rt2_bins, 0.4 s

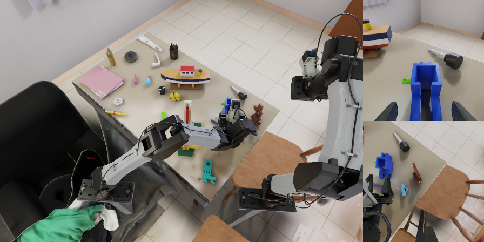R 276 -352 307, 46 0 -89, -1 -100 -1, 0. L 359 -186 71, 96 -7 -26, -7 -100 0, 59. Camera -189 0 857, 53 3 -85, 5 -100 -1

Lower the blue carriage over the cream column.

0 128 128 128 128 128 128 255 143 125 124 128 128 127 88
